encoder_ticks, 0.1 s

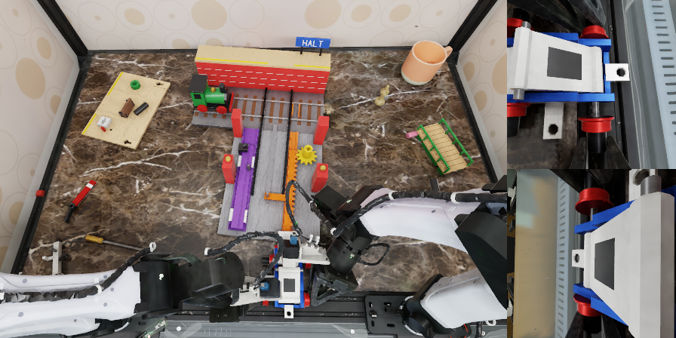R joints 42 95 34 -46 -49 -45, 34 -103 27, -66 44 -61, 68 1 -73, 16. L joints -77 72 21 -3 11 8, 29 24 28, -7 -60 -79, -100 2 8, 16. Camera -3 5 702, 43 3 -90, 1 -100 -3
2529,3124,2430,1527,1492,1537,16,1172,2864,2283,2015,2178,2145,16

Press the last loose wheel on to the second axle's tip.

2529,3124,2430,1527,1491,1537,0,1162,2891,2303,2038,2171,2135,0
